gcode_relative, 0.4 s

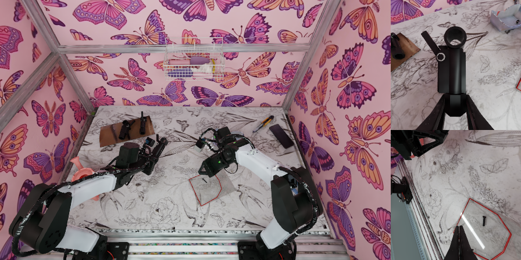R 277 -71 113, -1 65 -76, 67 -57 -49, 0. L 356 139 89, 66 -39 -64, -51 -86 -1, 30. Camera -116 -51 884, 62 0 -78, 0 -100 -1

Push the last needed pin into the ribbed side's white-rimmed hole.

T1 G91 G1 X-0.5 Y-0.4 Z-0.3
T2 G91 G1 X21.1 Y41.3 Z3.4 A2.0 B1.9 C5.3 S0.0
